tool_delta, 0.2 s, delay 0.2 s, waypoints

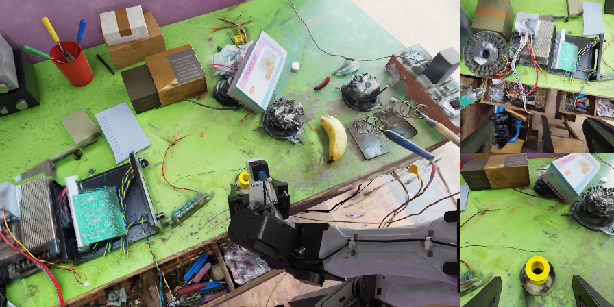R 43 636 247, -23 46 86, 97 1 26, 75. L -294 386 -9, -29 86 43, 84 1 54, 92. Camera 701, 0 89 45, 100 0 0

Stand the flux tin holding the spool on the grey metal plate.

R485499527500497495501 L500500500500500500500
